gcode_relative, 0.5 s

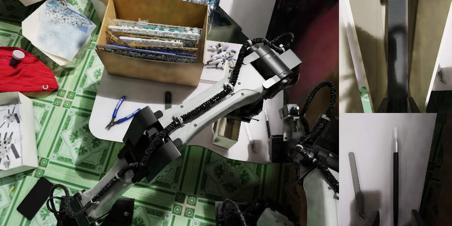R 206 -288 51, 42 2 -91, 6 -100 0, 35. L 265 -150 109, -1 3 -100, -20 -98 -3, 21. Camera 56 -2 729, 32 3 -95, 3 -100 -2

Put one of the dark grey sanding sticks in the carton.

T1 G91 G1 X0.0 Y0.0 Z0.0 A0.0 B0.0 C0.0 S35.2
T2 G91 G1 X0.0 Y0.0 Z0.0 A0.0 B0.0 C0.0 S10.5
